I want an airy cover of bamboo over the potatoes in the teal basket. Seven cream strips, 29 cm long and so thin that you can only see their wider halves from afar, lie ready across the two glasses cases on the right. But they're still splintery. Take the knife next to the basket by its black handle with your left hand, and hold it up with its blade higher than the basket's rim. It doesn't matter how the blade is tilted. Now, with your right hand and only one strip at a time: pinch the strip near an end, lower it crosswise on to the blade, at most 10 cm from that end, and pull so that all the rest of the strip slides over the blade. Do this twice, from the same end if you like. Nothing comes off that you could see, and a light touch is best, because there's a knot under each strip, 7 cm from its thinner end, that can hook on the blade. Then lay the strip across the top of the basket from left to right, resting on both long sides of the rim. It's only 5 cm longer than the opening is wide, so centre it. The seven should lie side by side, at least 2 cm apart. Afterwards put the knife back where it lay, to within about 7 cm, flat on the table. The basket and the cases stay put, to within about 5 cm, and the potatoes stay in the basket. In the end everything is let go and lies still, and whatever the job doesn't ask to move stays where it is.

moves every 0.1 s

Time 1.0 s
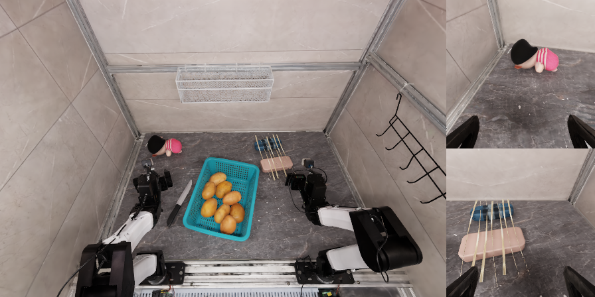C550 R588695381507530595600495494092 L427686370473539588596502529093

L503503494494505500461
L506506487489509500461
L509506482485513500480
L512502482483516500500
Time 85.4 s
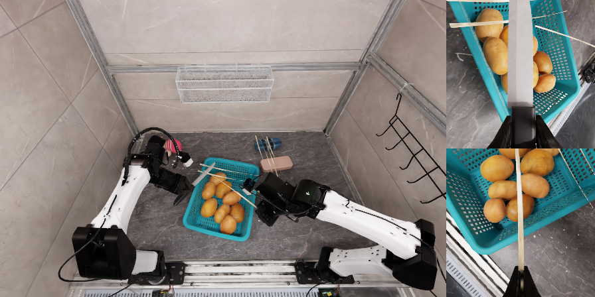C550 R533677325470591529565497576004 L470673343559580510572453450024

R463488526
R472492520
R471493520500497502500
R468492523500497502500
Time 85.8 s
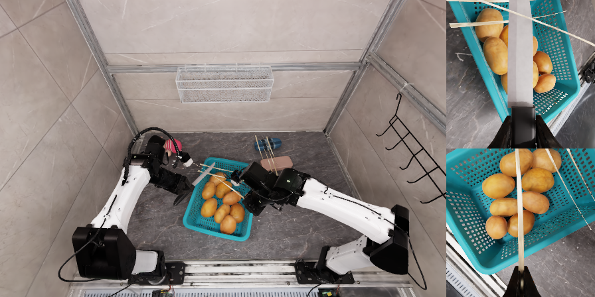C550 R524676333471592528565497576004 L470673343559580510572453450024

R462492527500497502500
R470496520500497502500
R472498519500498502500
R470497521501498502500
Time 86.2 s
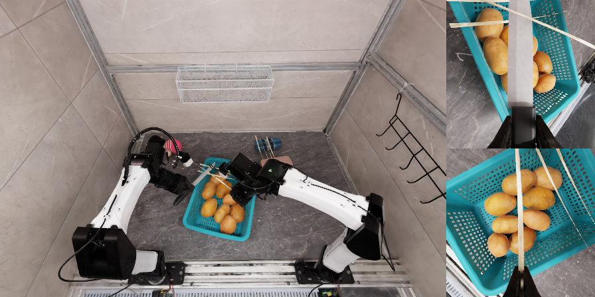C550 R514675340471591528565497576004 L470673343559580510572453450024

R463497527501498503500
R471500521501498502500
R472501521501498502500
R469498522502497504500
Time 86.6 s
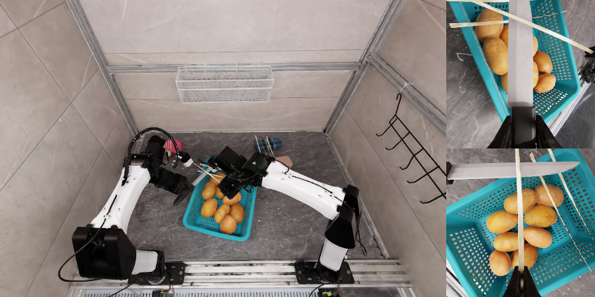C550 R504676347470591529565497576004 L470673343559580510572453450024

R462497527503497505500
R471500522502498504500
R483505513500498502500
R493508505499498500500
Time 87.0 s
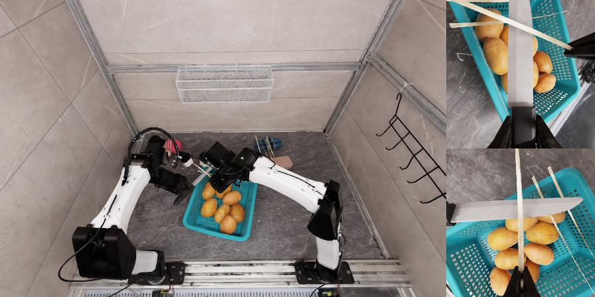C550 R496677352469590530565497576004 L470673343559580510572453450024

R498509501498498499500
R499512499497498498500
R501513498497498498500
R503515497497498497500
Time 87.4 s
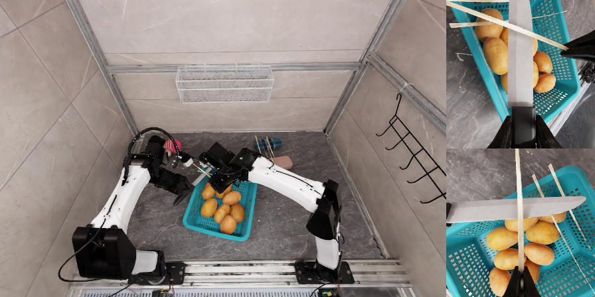C550 R496678352470591530565497576004 L470673343559580510572453450024

R510515492496498497500
R515514487496498497500
R525512480495498496500
R534510474494498494500
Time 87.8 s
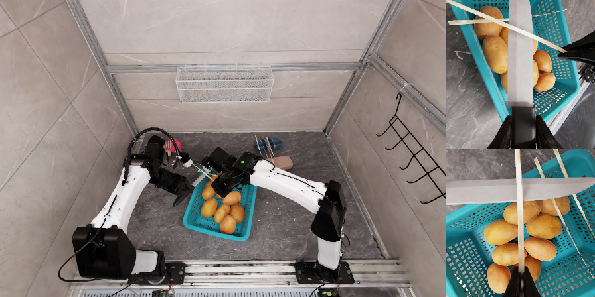C550 R500683349472592527564497576005 L470673342559580510572452450024

R539507470494498495500
R540505469494498495500
R536503471495498497500
R534503472496498497500
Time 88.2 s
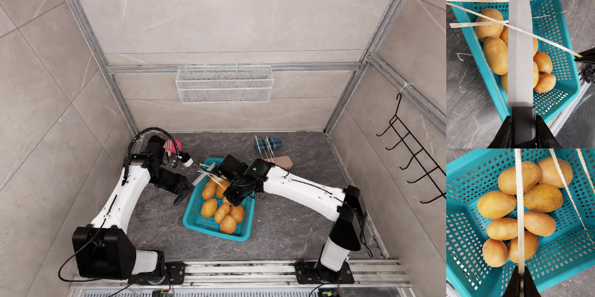C550 R513685341478595523564496577005 L470673343559580511572453450024

R535505471496499498500
R534505472496499498500
R534507471496499498500
R533509471496499498500
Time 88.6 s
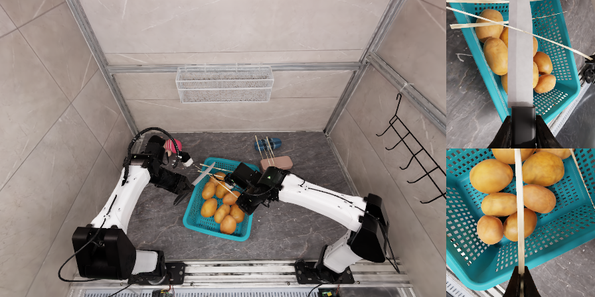C550 R524687333481596521564496577005 L470673343559580511572453449024

R533511471496499498500
R533512471496499499500
R533513471496499499500
R528512474496499499500
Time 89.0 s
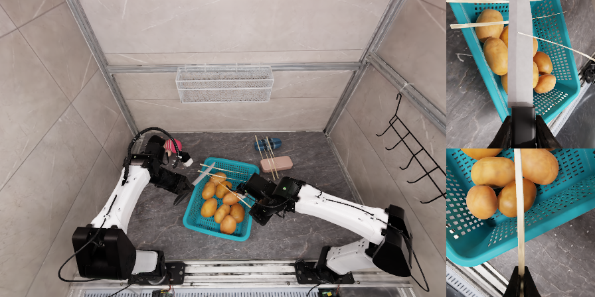C550 R536691326484597519564496577005 L470673343559580511572453450024

R528509473497499499500
R530508471497499499500
R525506475497498499500
R521501484495499497500
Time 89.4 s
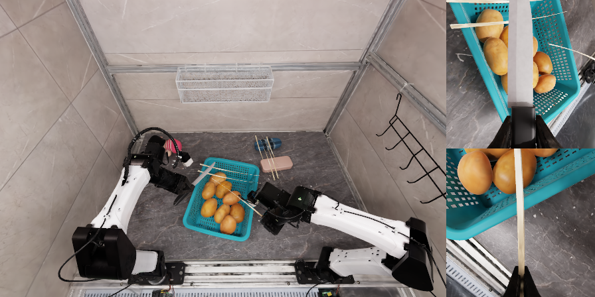C550 R544692319484597518564496577005 L470673343559580511572453450024

R518499492493499495500
R524499505491498492500
R528496518490498492500
R520495516492497494500
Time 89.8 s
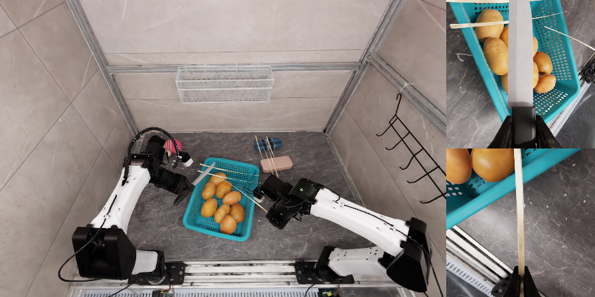C550 R551692324492599513567496574005 L470673343559580511572453450024

R504497518494490497500
R489499520496483498500
R481499530497481499500
R485499523498485501500
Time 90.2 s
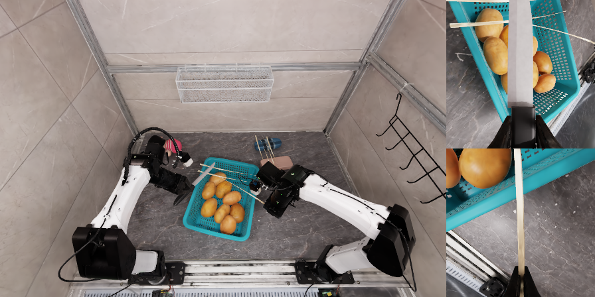C550 R549692332495600508559496580005 L470673343559580510572453450024

R484499524498484502500
R482498527499483502500
R478499535498482502500
R484500524498486501500
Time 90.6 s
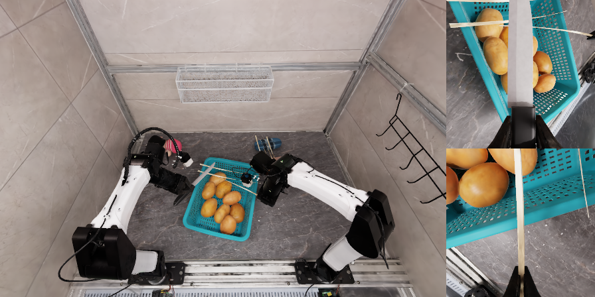C550 R544692343494600508549496587005 L470673343559580510572453450024

R485500522498485501500
R486499521498485501500
R484499524498486501500
R488502519497487501500
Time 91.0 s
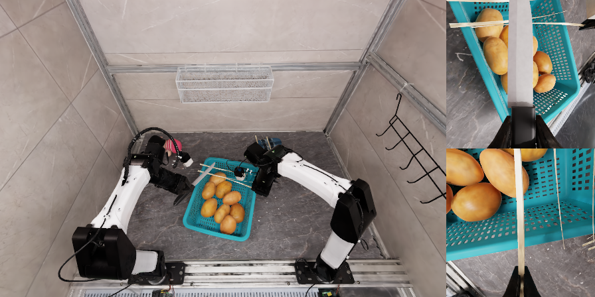C550 R539692352493599508539495592005 L470673343559580510572453450024

R492502511496489501500
R495505505495491500500
R497508501495493499500
R498510499495495498500
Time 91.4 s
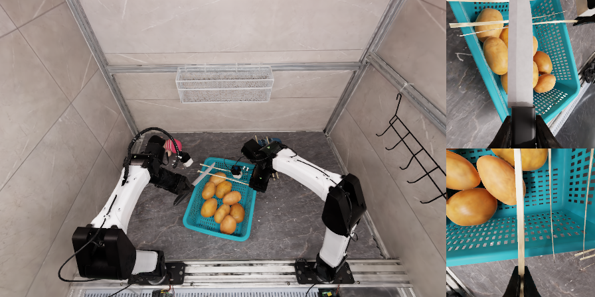C550 R537693356494600506532496595005 L470673343559580510572453450024

R498510498496496498500
R498509499496497499500
R498509500497497499500
R497509501497497499500
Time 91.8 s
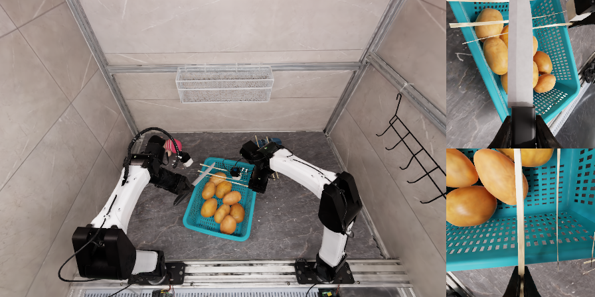C550 R537696356496600504531498595005 L470673343559580510572453450024

R497506500498497499500
R497503500499497500500
R498501500499497500500
hold
R498500500
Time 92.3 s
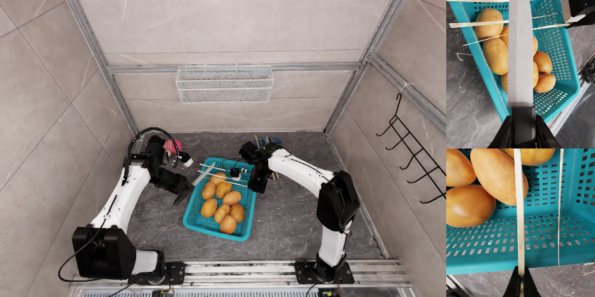C550 R537697356497600503531498595005 L470673343559580510572453450024

R498501499
R499501499
R499501498
R499501498
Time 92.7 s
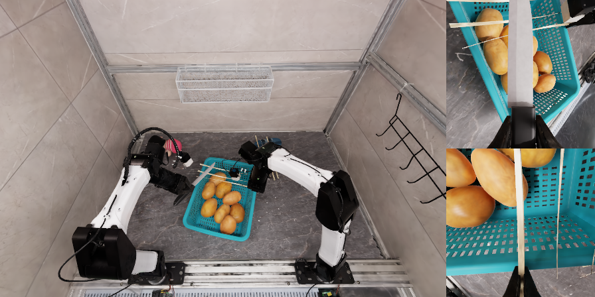C550 R536697357497600503529498596005 L470673343559580510572453450024

R500500497
R500500497
R500500498
hold
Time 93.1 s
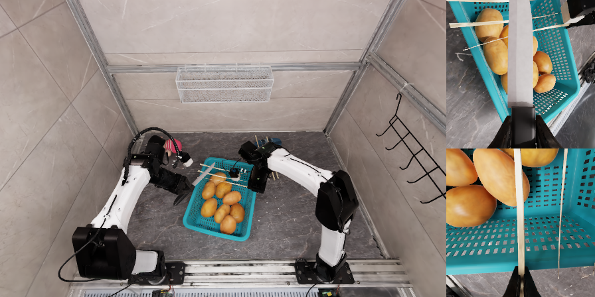C550 R536697356497600502529499596005 L470673343559580510572453450024

hold
hold
R500500500500500500514
R500500500500500500514
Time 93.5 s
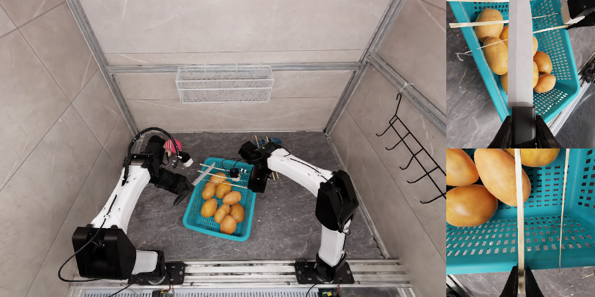C550 R536697356497600502529499596013 L470673343559580510572453450024

R500500500500500500510
hold
hold
hold
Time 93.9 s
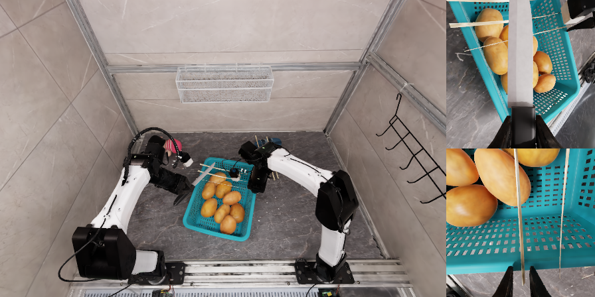C550 R536697356497600502529499596018 L470673343559580510572453450024

R500483501501500503500
R501465501502500505500
R510465506504505508500
R522472511506511509500
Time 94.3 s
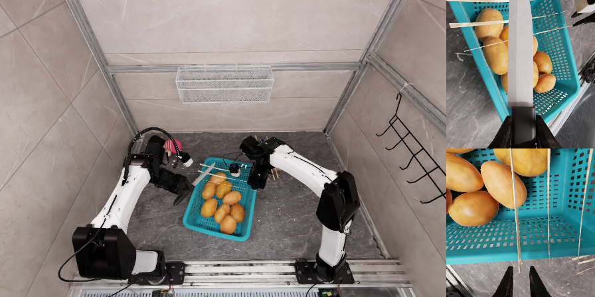C550 R536691358492600504531499595018 L470673343559580510572453450024

R535484514507516510500
R538493518509519510500
R535498522510520511500
R532499526511521512500
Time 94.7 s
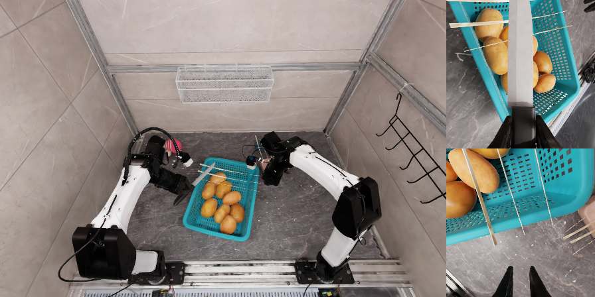C550 R550690362486599510548497588018 L470673343559580510572453450024

R530498529513521513500
R531497530514521513500
R531495530514521513500
R531494531515521513500
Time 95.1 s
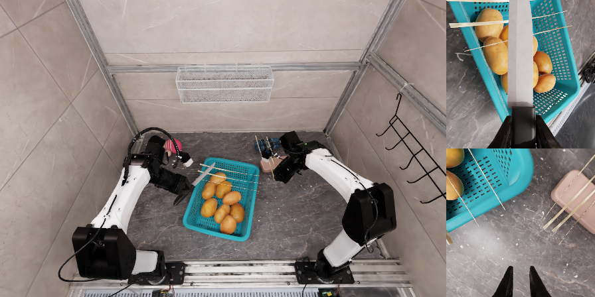C550 R562692369481596522567497574018 L470673343559580510572453450024

R531495531515521513500
R531496531515521513500
R527501532515521512500
R524506532515521511500
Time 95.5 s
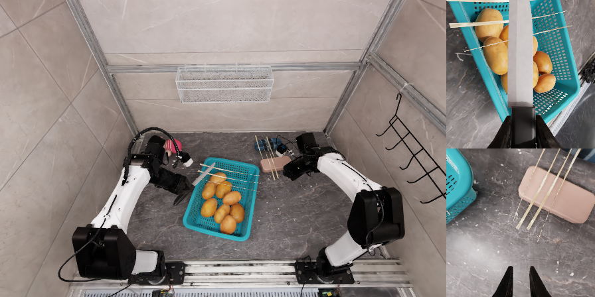C550 R573695375478591534582498558018 L470673343559580510572453450024

R515516530514520509500
R510520528513519506500
R506520526512517504500
R505519525510515503500
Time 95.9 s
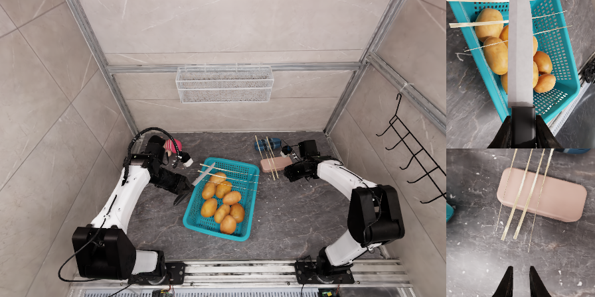C550 R576704380479588543590500544018 L470673343559580510572453450024

R505517522509514502500
R505514519508512501500
R504510516508510500500
R503508514507508500500
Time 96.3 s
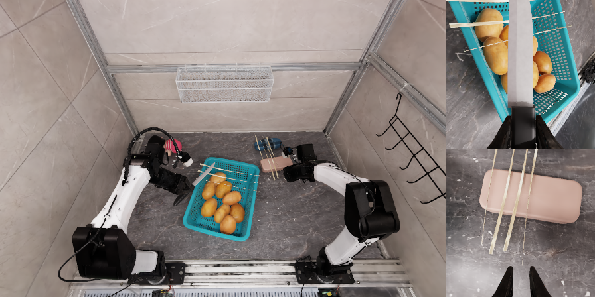C550 R577709383483586547594500535018 L470673343559580510572453450024

R502507512506507500500
R501507510506506500500
R501508509505506500500
R501508508505506500500
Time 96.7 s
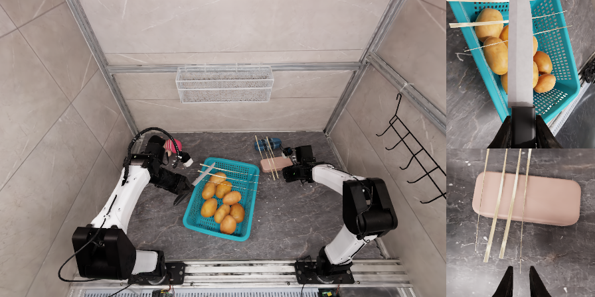C550 R577712385484585549595500531018 L470673343559580510572453450024

R501506508505505500500
R501504506505504500500
R500501505504503500500
R500500505504503499500
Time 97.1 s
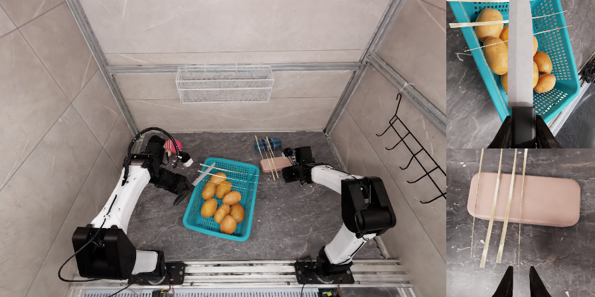C550 R577713386485585550596500529018 L470673343559580510572453450024

R500500504504502499500
R500500504504502499500
R500500503503502500500
R500499503
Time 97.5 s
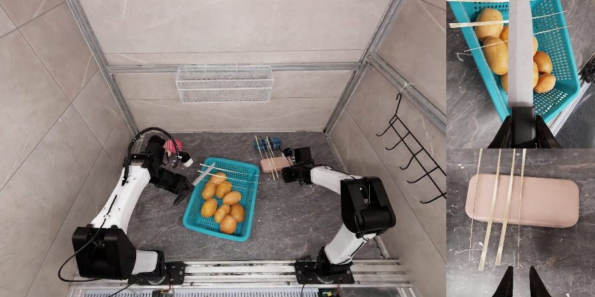C550 R577713386486584552596499528018 L470673343559580510572453450024

R500498502
hold
hold
hold
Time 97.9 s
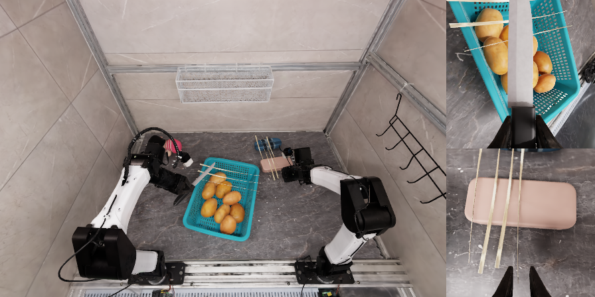C550 R577713387486583554596499527018 L470673343559580510572453450024

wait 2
R499505501
R498510502
R497513503
R498512503
R499510503
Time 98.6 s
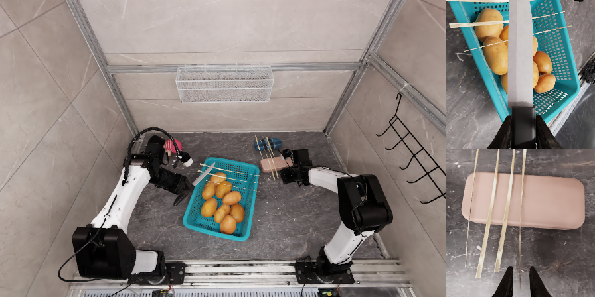C550 R576716387486584553596499527018 L470673343559580510572453450024

R500508503
R500510502
R500512501
R500512501
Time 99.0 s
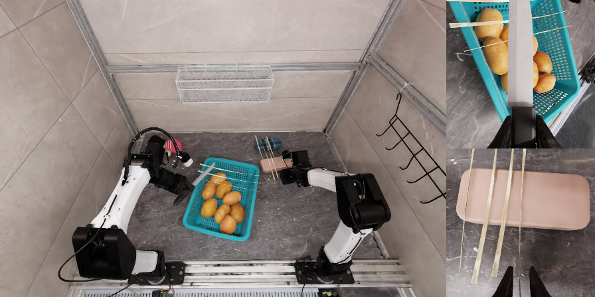C550 R576719387486584553596499527018 L470673343559580510572453450024

R500508502
R500505502
R500502502
R500502501
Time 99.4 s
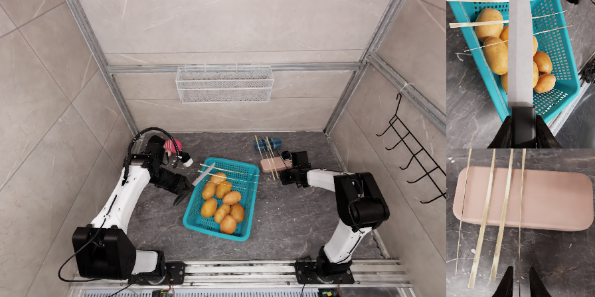C550 R576720388486583554596499527018 L470673343559580510572453450024

R500503500
R500503500
R500503500
R500502500
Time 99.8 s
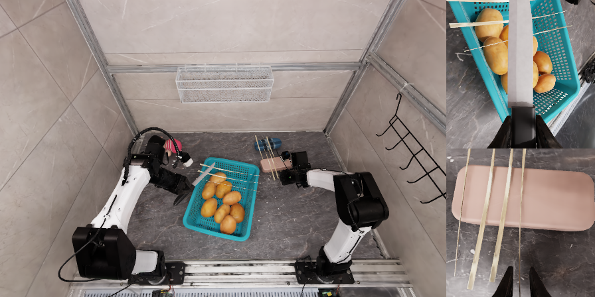C550 R576720388486583553596499527018 L470673343559580510572453450024

hold
hold
hold
R500500500500500500482
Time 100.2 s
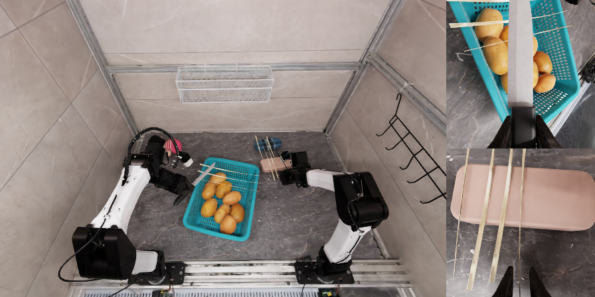C550 R576721388486583553596499527012 L470673343559580510572453450024

R500500500500500500482
R500500500500500500495
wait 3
R502486501502499500500
R504473501504499501500
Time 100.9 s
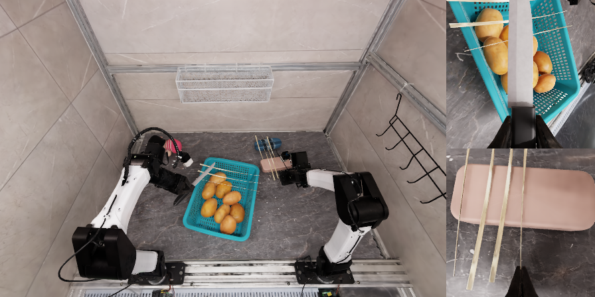C550 R576720387486583553596499527001 L470673343559580510572453450024

R501451494505498501500
R499432488505496501500
R495421484505494501500
R493421481504493501500
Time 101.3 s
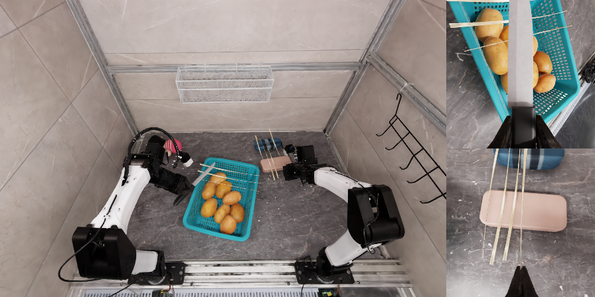C550 R576702386485579559596498528001 L470673343559580510572453450024

R484435473500491500500
R476448466498489500500
R468464464496486499500
R466474466496485499500
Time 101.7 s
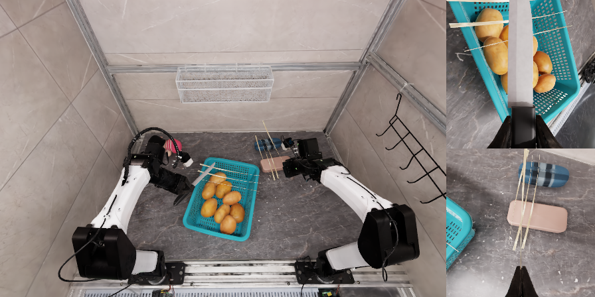C550 R568686378479579558593497538001 L470673343559580510572453450024

R467480470496486499500
R465482471497486499500
R464480472499487500500
R463478473500487500500
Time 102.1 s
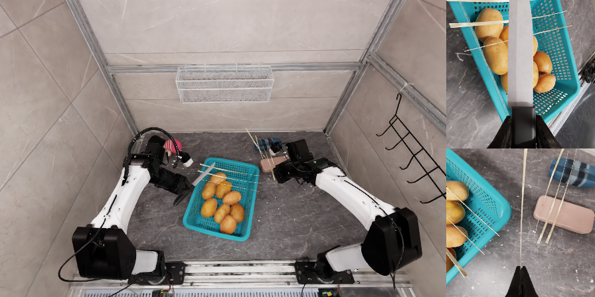C550 R556685370472582550585498552001 L470673343559580510572453450024

R477480482501492500500
R478480483501493500500
R475480481501492500500
R466478477501490500500
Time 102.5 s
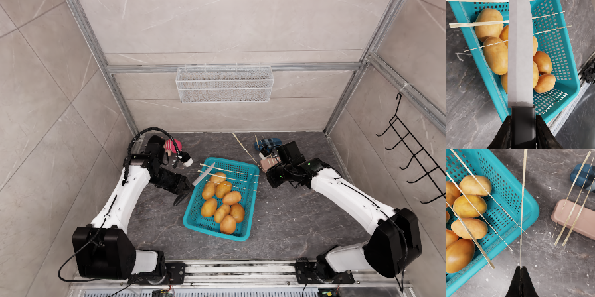C550 R546682364467583546579497561001 L470673343559580510572453450024

R476480483501493501500
R478481484501494501500
R476483482500493500500
R468482478500490500500
